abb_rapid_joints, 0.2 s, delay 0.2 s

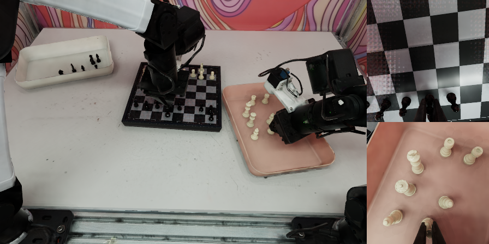R joints 15 65 20 -11 -9 -14, 243 -213 34, 50 30 -82, 51 -86 0, 8. L joints -43 113 80 -47 -7 -32, 308 43 45, 19 -3 -98, -18 -98 -1, 7. Camera -141 -8 483, 66 2 -75, 3 -100 0
T_ROB_R: MoveAbsJ [14.7,64.7,20.3,-11.5,-9.2,-13.6], vmax, fine, tool0;
T_ROB_R: g_MoveTo 7.6;
T_ROB_L: MoveAbsJ [-43.1,113.0,80.3,-47.5,-6.7,-31.5], vmax, fine, tool0;
T_ROB_L: g_MoveTo 7.2;

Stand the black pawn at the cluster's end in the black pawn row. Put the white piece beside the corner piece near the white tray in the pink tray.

T_ROB_R: g_MoveTo 2.9;
T_ROB_L: MoveAbsJ [-43.1,112.8,80.0,-47.6,-6.7,-31.5], vmax, fine, tool0;
T_ROB_L: g_MoveTo 17.4;
